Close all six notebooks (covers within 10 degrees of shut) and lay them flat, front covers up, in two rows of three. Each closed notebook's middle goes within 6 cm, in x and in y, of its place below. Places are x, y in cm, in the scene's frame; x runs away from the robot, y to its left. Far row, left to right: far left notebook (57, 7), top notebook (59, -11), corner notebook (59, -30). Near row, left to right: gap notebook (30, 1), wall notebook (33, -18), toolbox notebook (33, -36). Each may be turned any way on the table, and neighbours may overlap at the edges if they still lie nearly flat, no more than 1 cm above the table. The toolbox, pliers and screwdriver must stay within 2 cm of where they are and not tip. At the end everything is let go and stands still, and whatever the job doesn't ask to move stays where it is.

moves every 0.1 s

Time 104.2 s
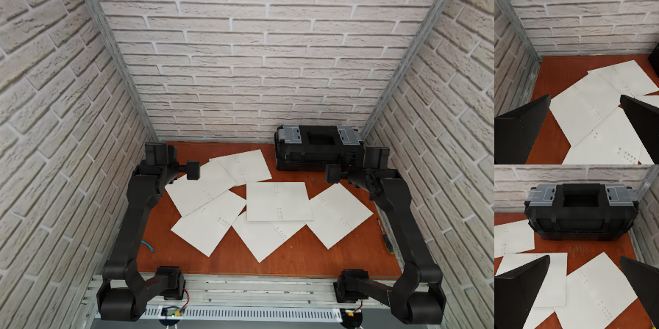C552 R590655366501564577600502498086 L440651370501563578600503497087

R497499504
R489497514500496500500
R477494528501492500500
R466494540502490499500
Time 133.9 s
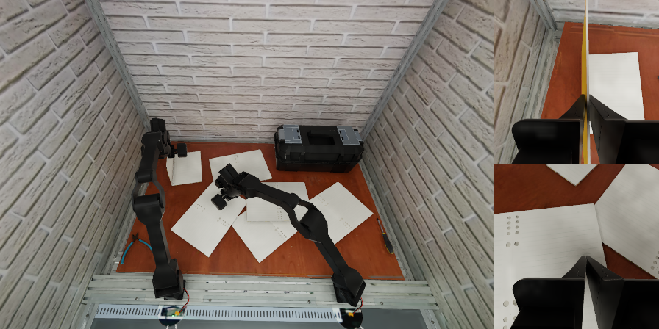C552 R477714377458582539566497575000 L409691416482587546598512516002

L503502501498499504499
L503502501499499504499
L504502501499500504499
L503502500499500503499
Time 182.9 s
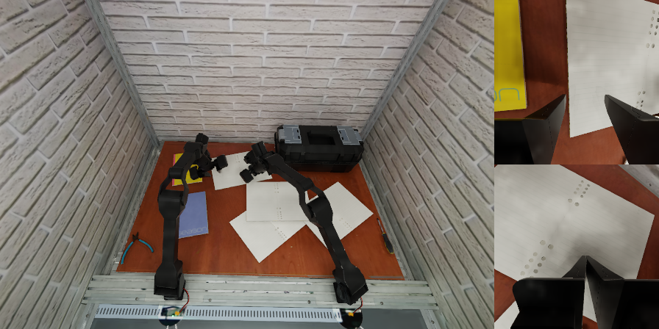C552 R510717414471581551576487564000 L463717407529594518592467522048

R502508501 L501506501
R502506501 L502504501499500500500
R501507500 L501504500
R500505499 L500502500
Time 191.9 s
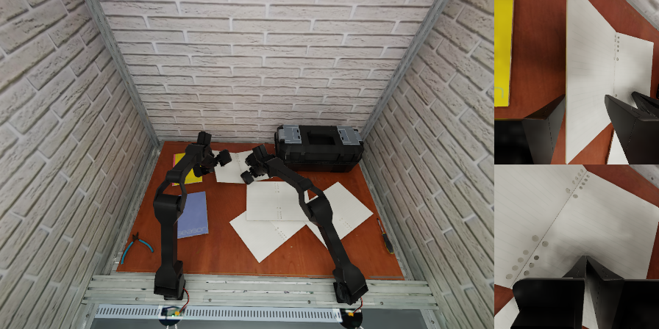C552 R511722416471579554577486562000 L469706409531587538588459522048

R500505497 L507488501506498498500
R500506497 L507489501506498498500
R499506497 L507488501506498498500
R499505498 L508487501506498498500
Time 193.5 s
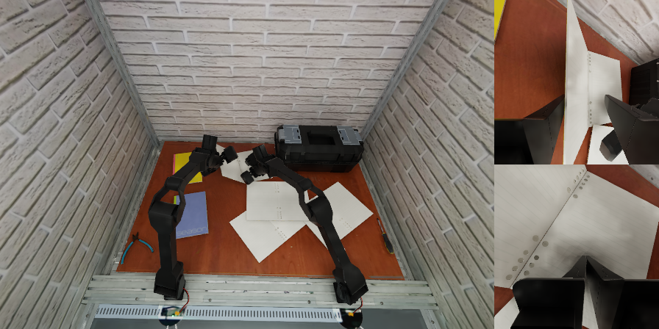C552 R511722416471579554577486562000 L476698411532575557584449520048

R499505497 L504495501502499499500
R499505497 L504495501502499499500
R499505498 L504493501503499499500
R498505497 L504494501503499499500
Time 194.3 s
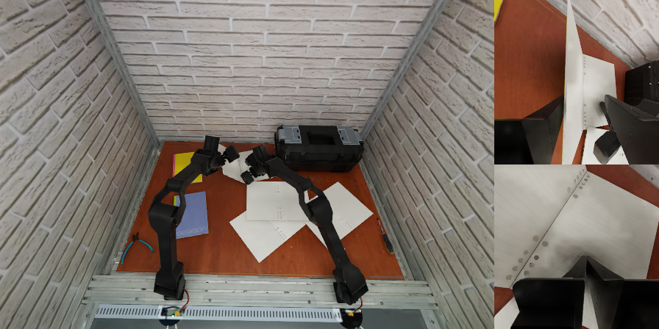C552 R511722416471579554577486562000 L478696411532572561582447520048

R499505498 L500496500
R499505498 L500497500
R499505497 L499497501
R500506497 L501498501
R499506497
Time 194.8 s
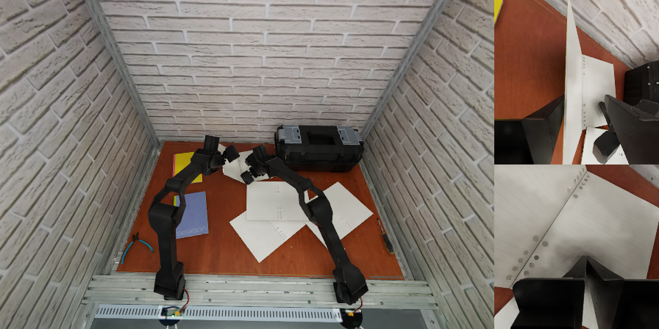C552 R511722416471579554577486562000 L478696411532572562582447520048

R499505498
R499506497
R499504497
R500506497
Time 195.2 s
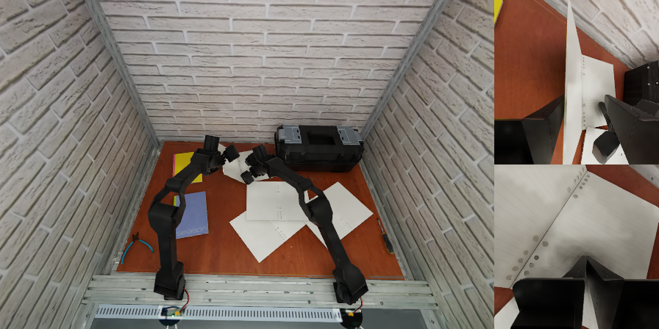C552 R511722416471579554577486562000 L478695411532572562582447520048

R500506497
R499506497
R499506497
R499505498 L500500500500500500460
R499505498 L501500499500500500460
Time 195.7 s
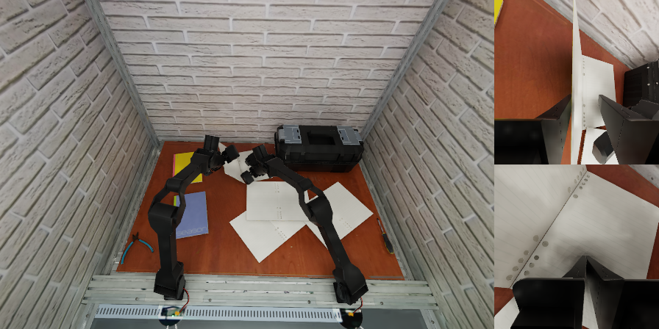C552 R511722416471579554577486562000 L478695411532572562582447520022

R499504498 L500499500500500500468
R500506497 L500501499500500500489
R500505497
R500505497
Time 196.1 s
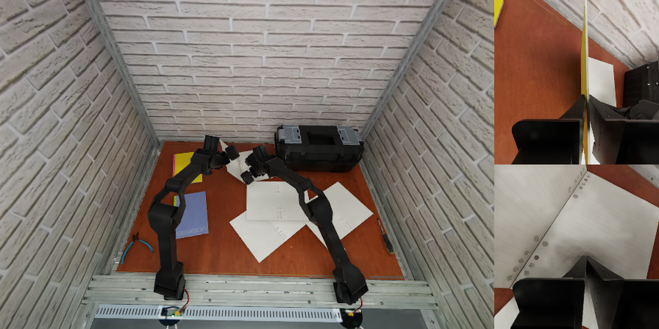C552 R511722416471579554577486562000 L478695411532572562582447519002

R499505498
R499500497
R499492498
R498489497
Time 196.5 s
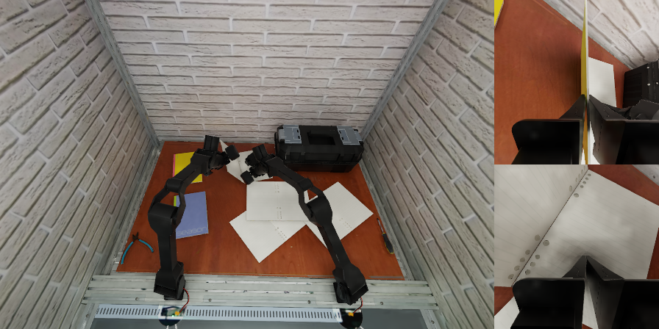C552 R511722416471580553577486563000 L478695411532572562582447520002

R499490499
R500492494 L502498502499500503499
R502493490 L503496504498500506499
R502493487 L506493505499500506499
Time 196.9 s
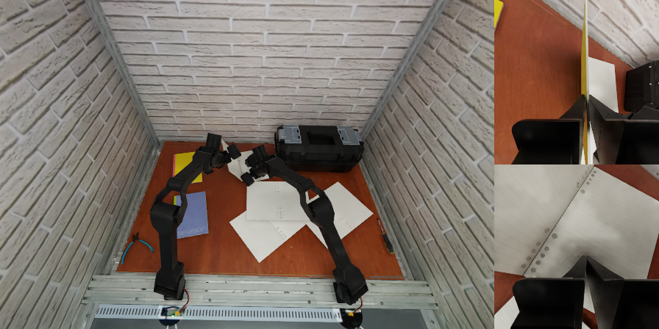C552 R511720411471581550576487564000 L480694412529574561584451520002

R502493486 L504494504499499506499
R502493488 L503496504499499506499
R503495489 L503496505498500506499
R502494488 L503497505498500507499
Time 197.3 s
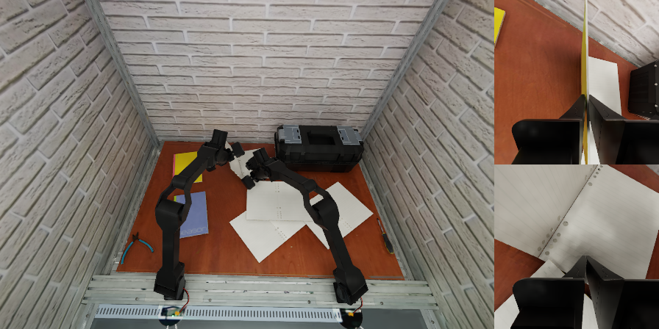C552 R512719406471581551576487564000 L482693413523578559588458521002

R501493487 L504496505498499507499
R502493487 L504496505499499507499
R502493492 L503497504500500505499
R502494491 L503498504499500505499
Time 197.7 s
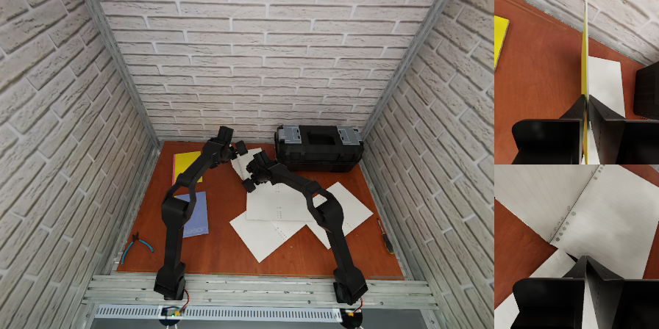C552 R512718401471581551576487564000 L483692415516580558591466522002

R502494489 L504497504499500506499
R501493488 L504497505499499507499
R501493490 L504498504499499506499
R501494491 L503498504498500505499
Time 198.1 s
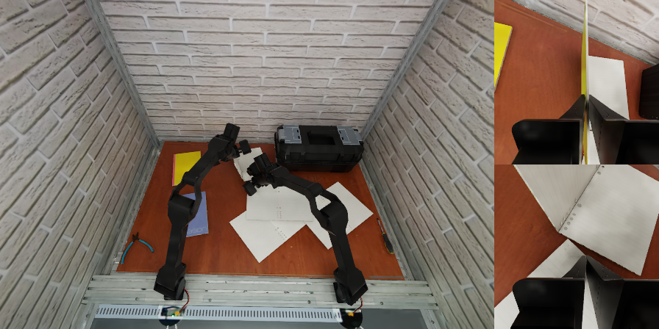C552 R513717397471581551576487564000 L485691416510582556594473523002

R501494492 L501496503499500503499
R501495492 L500496501
R501495493500500501500 L499496501
R501495494 L499495501
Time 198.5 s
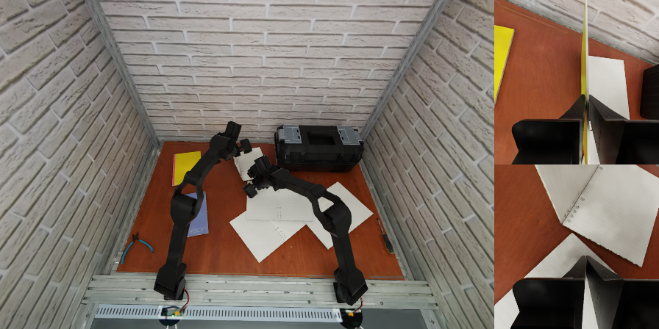C552 R514716393471581551576487564000 L486690417507583555594476523002

R501495494 L499496501
R500496495 L499496501
R500495496 L500495501
R500495497 L500496500
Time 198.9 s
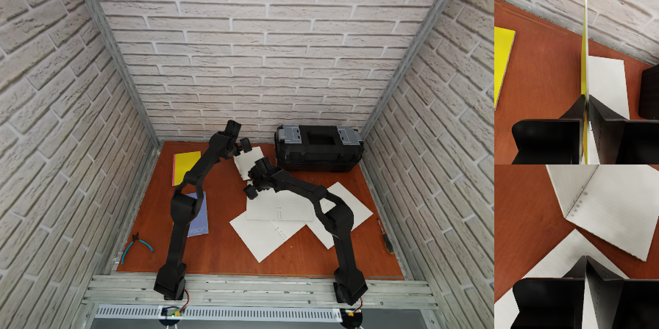C552 R514715391471581550576487564000 L486689417507583555594476523002

R501495497 L500495501
R500495496 L500496501
R500496496 L499496501
R500496496 L500497500
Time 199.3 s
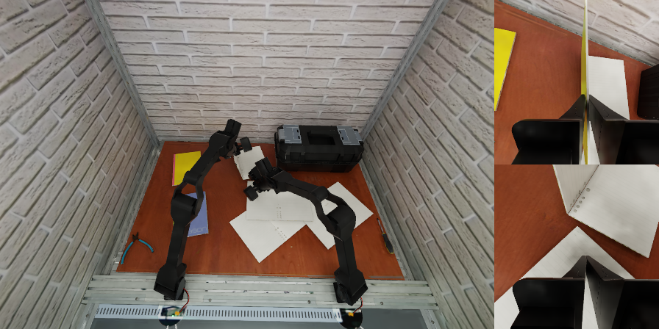C552 R514715389471581550576487564000 L486688417507583555594476523002

R501496497 L500497501
R500495497 L500497501
R500495497 L500498501
R500496496 L499497501
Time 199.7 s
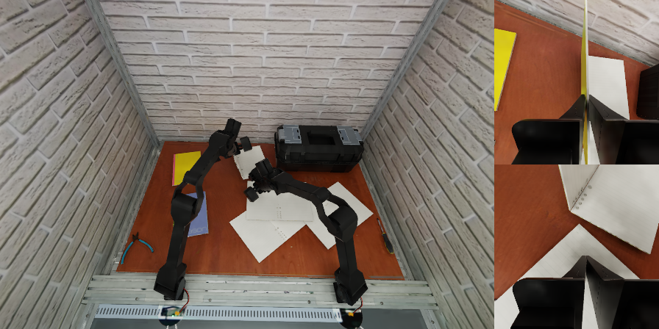C552 R515714388471581550576487564000 L486687417507583555594476523002

R500495497 L499496501
R500495499 L500497500
R500496501
R500497501
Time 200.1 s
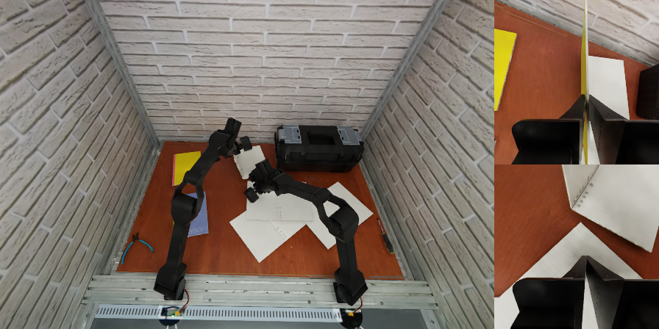C552 R515714387471581550576487564000 L486686417507583555594476523002

R500496501
R499496501
R499497501
R499498501
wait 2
L497499500
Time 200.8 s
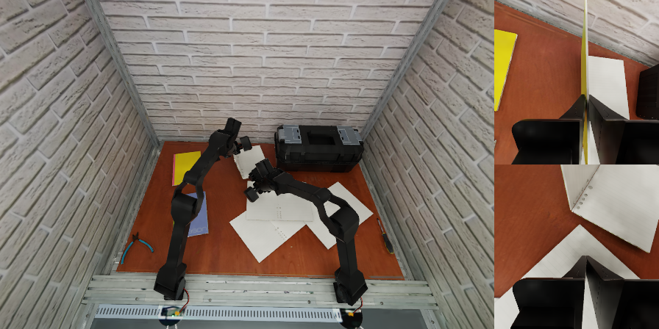C552 R515713387471581551576487564000 L485686417507583555594476523002

L489497497500501500499
L478494492499502501499
L468494487497504501499
L460492481497505501499
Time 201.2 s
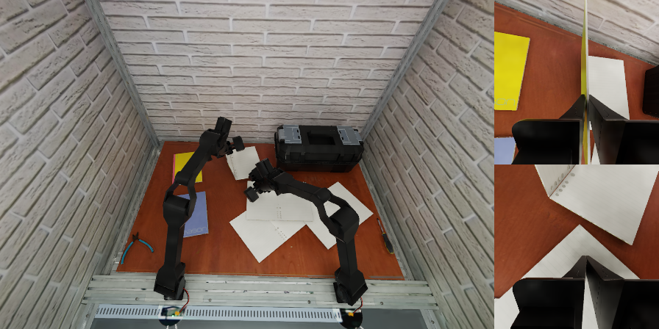C552 R515713387471581551576487564000 L475683414508584554595478521002

L455492474497506501499
L452493467497507502499
L450494461498507502499
L452498456498507501499
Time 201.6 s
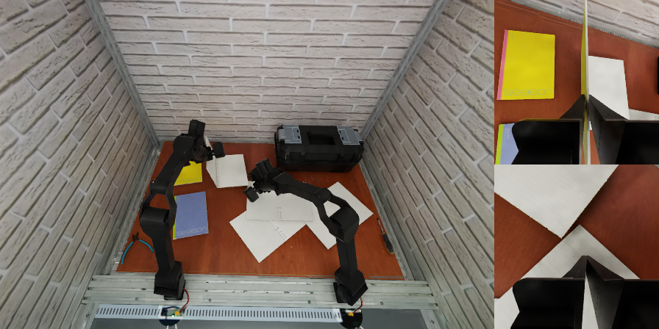C552 R515713387471581551576487564000 L456680400511586550597480513002

L456502450498508500499
L461504447499508500499
L467507446500507499499
L473509447501507499499
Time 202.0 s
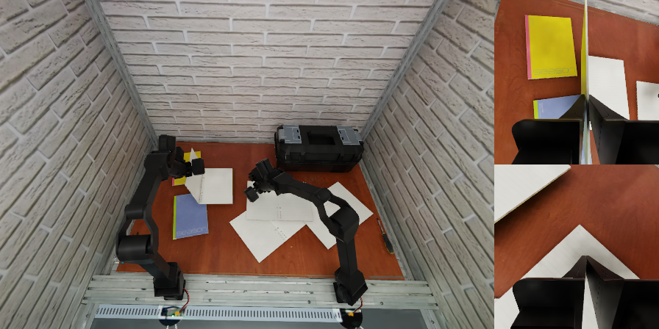C552 R515713387471581551576487564000 L440681380517586549598479503002

L479512450501507499499
L485514454502506500499
L490513461502505500499
L494511469502504499499
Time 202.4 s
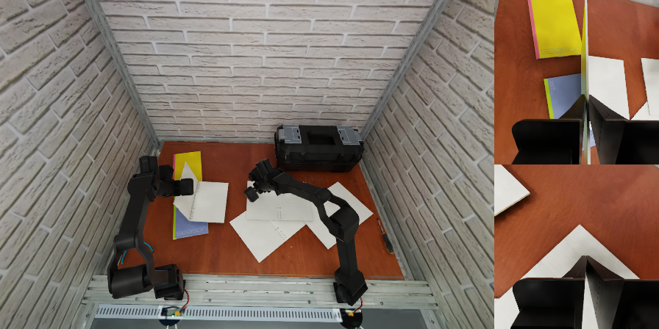C552 R515713387471581551576487564000 L434685364521584550598479496002

L496509477501503499499
L499506486
L500503494
L500502498
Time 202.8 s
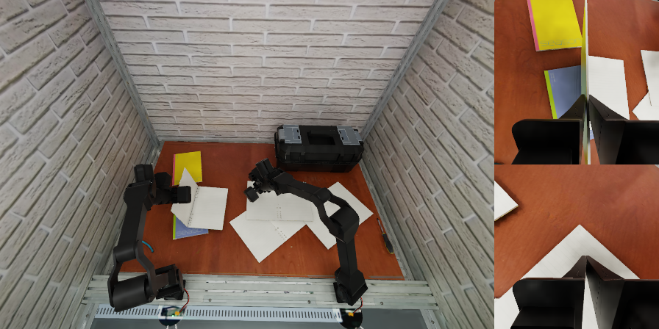C552 R515713387471581551576487564000 L433687358523584550597478493002

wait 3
R503500498499501500500 L500502500
R506501497498502499500 L501504500
R506502497 L501505500
R505501498499501499500 L500504500
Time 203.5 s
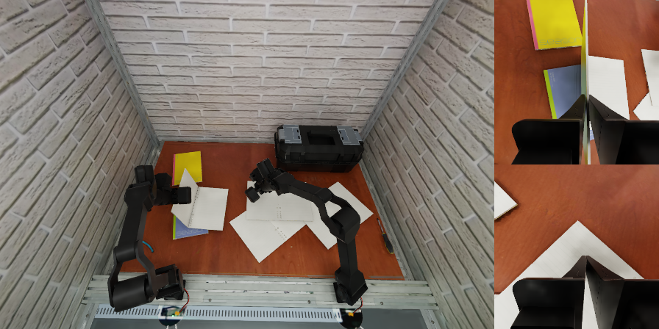C552 R516713386472582550577488563000 L433688358523583550597478493002

R505501497 L500503500
R505500498499501500500 L500503500
R505501498 L500502500
R505500498499501500500 L499503500
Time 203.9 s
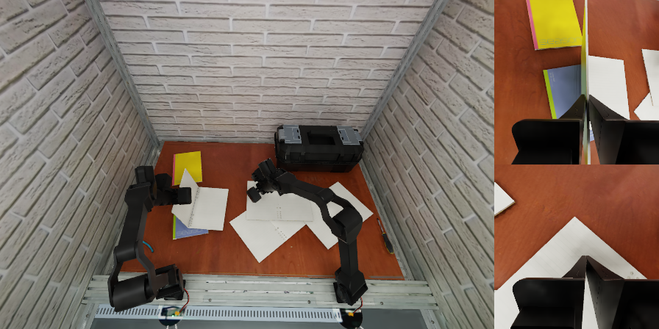C552 R518713386473582550578488562000 L433689358523583550597477493002

R504501498 L500504500
R503500498499501500500 L500503500
R503500498 L500502499
R503499498499501500500 L500502499
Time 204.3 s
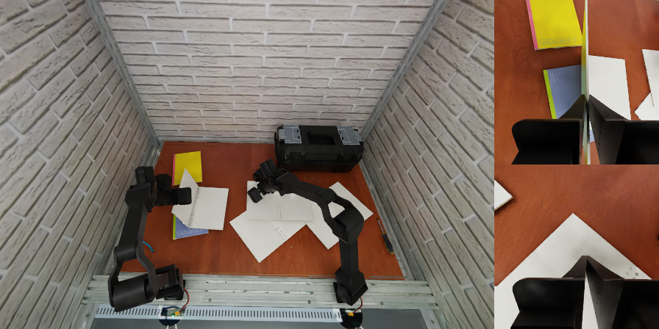C552 R520713385474583549578489561000 L433689358523583551597477493002

R504501498 L500502500
R504501498498501499500 L501503499
R504500498 L500502499
R503499498 L500503499
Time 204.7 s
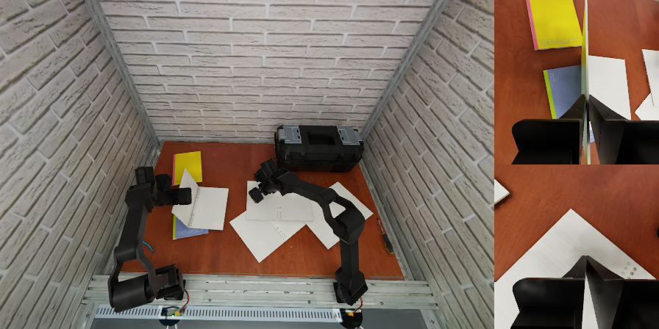C552 R521713384475584548579489560000 L433689358523583551597478493002

R502501499 L500502500
hold
hold
L500502499
L500502499
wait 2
L500502500
L500502500
L500502500
L500502499
L500502499
L500503499
L501502500
R505501498499501500500 L500502499500500500540
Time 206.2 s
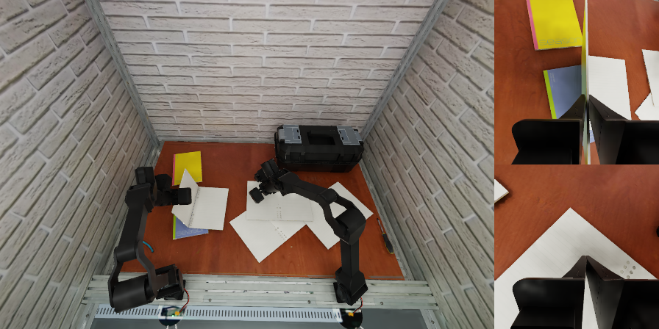C552 R522714384475584548579489560000 L433689358523583551597477493002

R510500497498502500500 L501502499500500500540
R512501496497503499500 L500501500500500500538
R511501495497502499500 L500499501501500500516
R507501497
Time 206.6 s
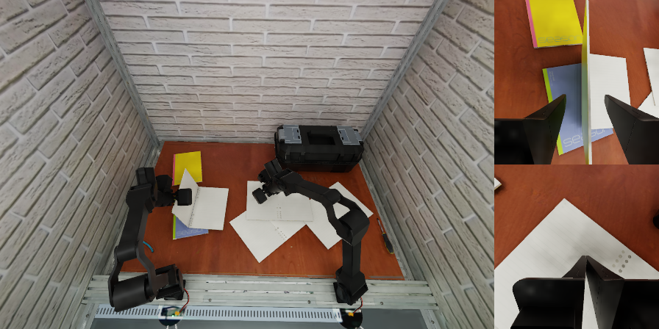C552 R526714382477586545581491558000 L433691358523583550597477493048

R505501497498501500500 L499495500
R506501497498502500500 L498492500
R508501497 L498490500
R508501497498502499500 L499492501
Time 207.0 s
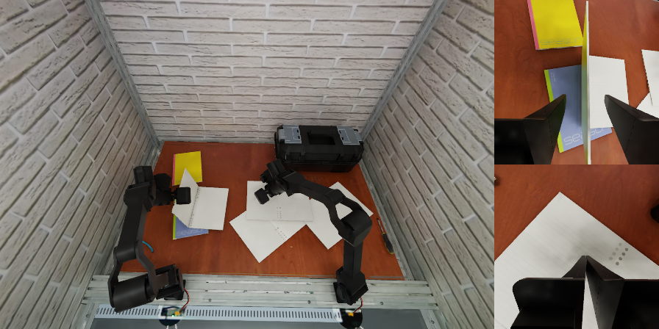C552 R529714381479587544582492557000 L433688358523583550597477493048

R506500498 L499494501
R505499498 L499494500
R505500498499501500500 L499494500
R504500498 L499494500
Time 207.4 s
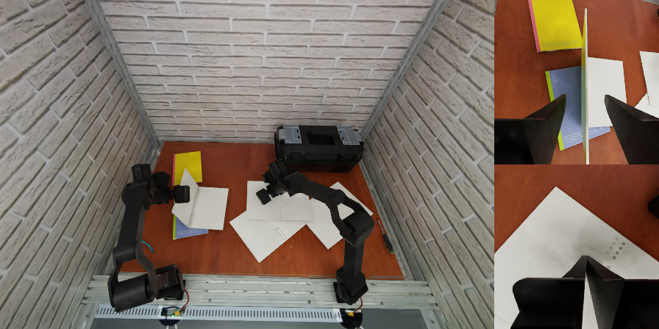C552 R531714380480588543583492555000 L432686358523583551597477493048

R504500499 L499495501
R504501498499501499500 L499495501
R504501498 L499495501
R504500498499501500500 L499495500
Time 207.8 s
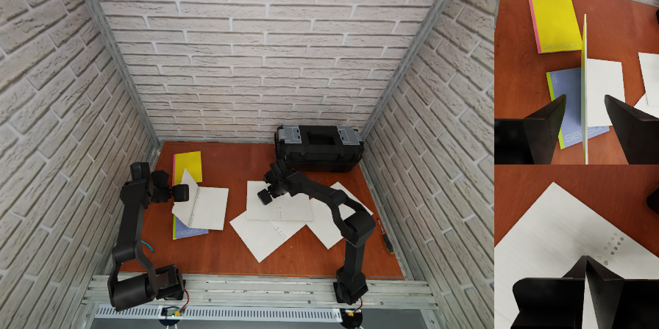C552 R532714379481589542583492555000 L432684358523583551597477493048

R504500498 L499495500
R504500499499501500500 L499495500
R503501498 L499495500
R504500498499501500500 L499496501
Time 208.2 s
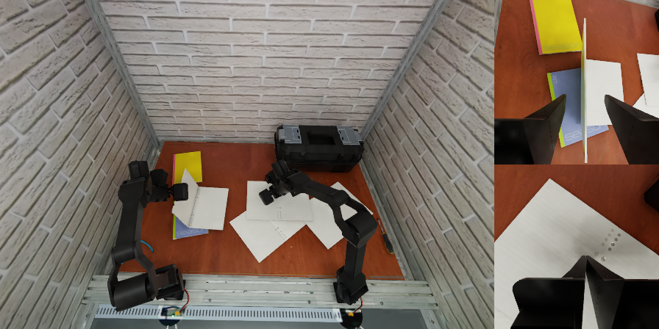C552 R534714379481589541584493554000 L431682358523583551597477493048

R504500498 L499495501
R503500499499501499500 L499496500
R502501499 L500498500
hold
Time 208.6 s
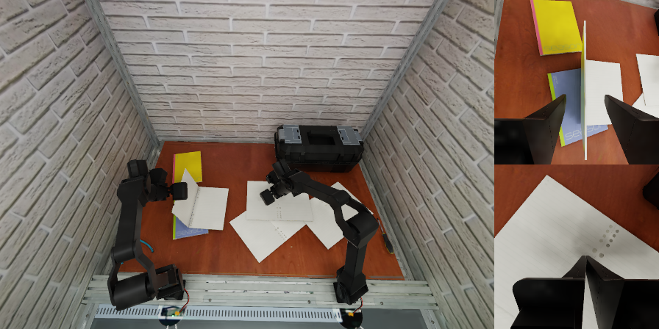C552 R535714378482590540585493553000 L431681358523583551597477493048

hold
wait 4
R516501496496503499500
R550504484489510497500
R575505470483515495500
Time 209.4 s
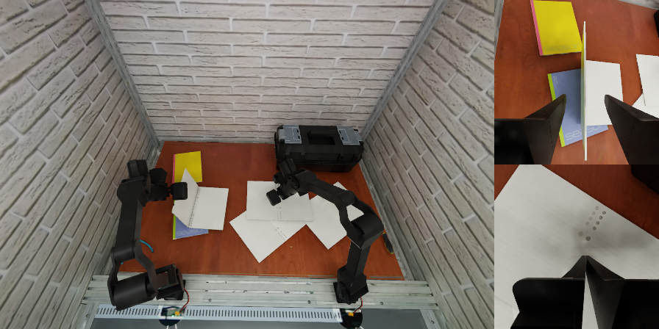C552 R548714374488594533589495546000 L431681358523583551597477493048

R563504470485513496500
R529501483493506498500
R505500495
hold
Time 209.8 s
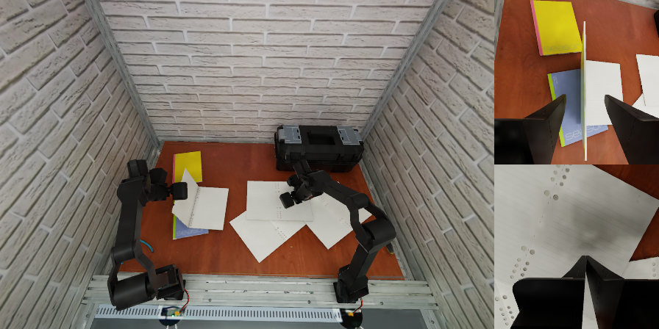C552 R559715368493597525592497538000 L431681358523583551597477493048

hold
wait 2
L505499504498501499500
L520497515495502497500
L541496528490502494500
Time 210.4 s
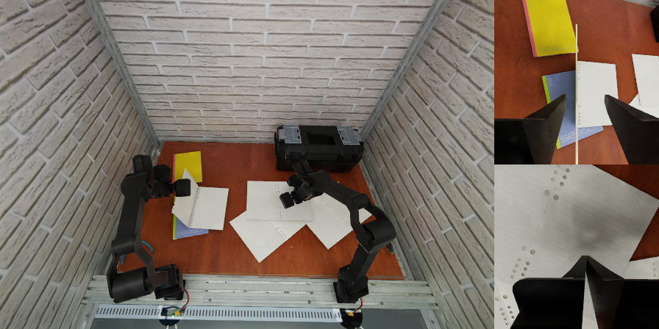C552 R559715368493597525592497538000 L434680360525584548597476492048

L559498534487502493500
L568500532487503494500
L563503524488502496500
L543504513492501498500
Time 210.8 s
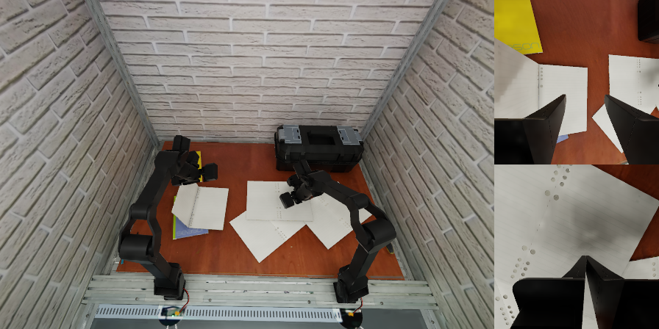C552 R559714368493597525592497538000 L459680372533589532594467494048

L518503505496500499500
L504501502
hold
hold
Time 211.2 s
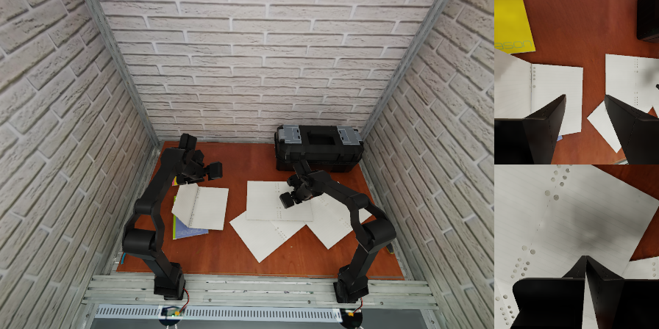C552 R559714368493597525592497538000 L464681373534590529594466495048

hold
L509507502499500500500
L532524507495501500500
L562547508490501499500
L582564501487501500500
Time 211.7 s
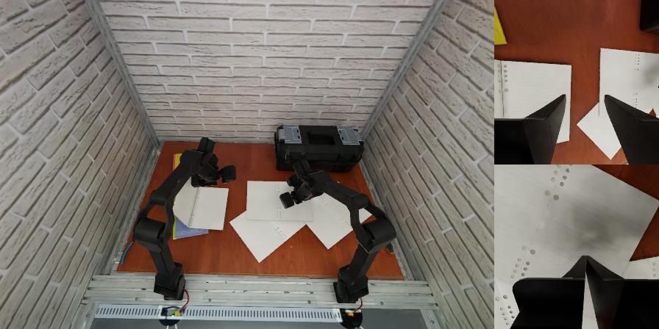C552 R559714368493597525592497538000 L480693375534592520594466497048

L587569490487501501500
L576562482489501503500
L549541484494501502500
L520517493
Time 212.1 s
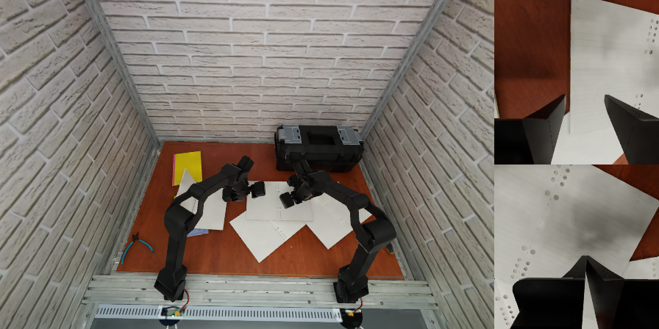C552 R559714368493597525592497538000 L506714369532594508595468499048

L503504500
hold
hold
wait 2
R501503501 L500503502
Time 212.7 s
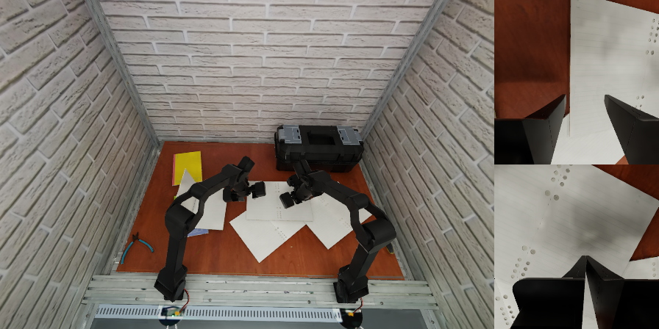C552 R559715368493597525592497538000 L506715369532595508595468499048

R502505502500501500500 L501506503
R502506501 L502506505500501500500
R502506501 L503505504
R501505501 L502506503500502500500
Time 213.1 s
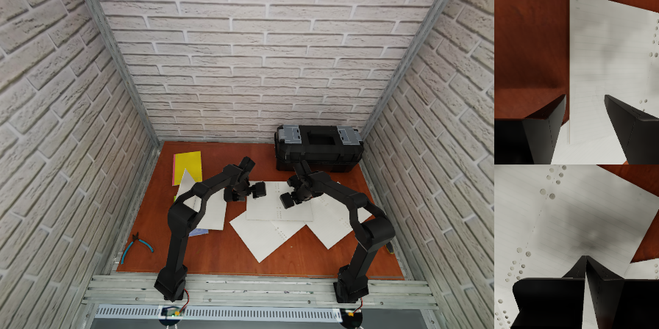C552 R560717369493597525593497538000 L507717370532595508595468498048

R500505500 L502505503
R501504501 L502504504
R501503501500501500500 L502504503500501500500
R500502500 L501502502
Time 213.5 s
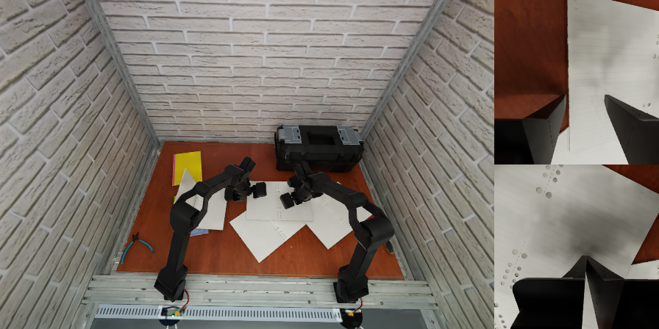C552 R560718369493597525593497537000 L507719372532595507595468497048

R500503499 L500502501
R500505499 L500503499
R500506500 L500503499
R500505499 L500504499
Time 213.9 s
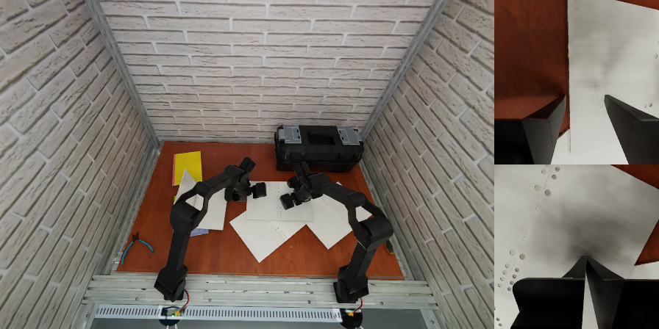C552 R560719369493597525593497537000 L507720372532594507595468497048

R500505500 L500504499
R500504500 L500504500
R500504499 L500502500
R500504499 L500502499
